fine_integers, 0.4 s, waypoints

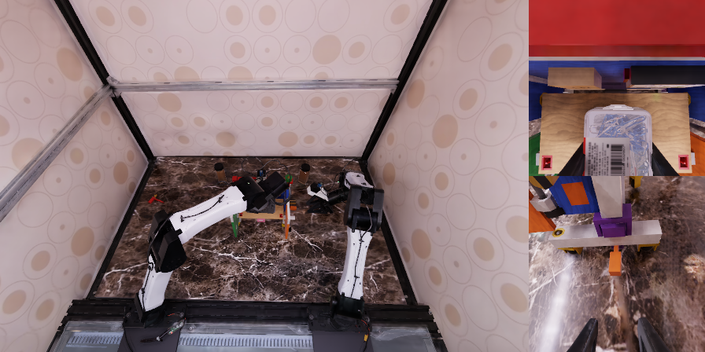R 417 -253 34, -5 82 -57, 99 -2 -11, 36. L 343 -45 167, 50 -2 -87, -3 -100 0, 49. Camera -121 -72 885, 64 2 -77, 2 -100 -1
41741,-25257,3374,-16747,-15544,-7609,3557,34270,-4454,16671,30236,-479,8041,4861

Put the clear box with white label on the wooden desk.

41719,-25245,3372,-16745,-15533,-7604,3434,34285,-4348,16235,30220,-470,8095,472
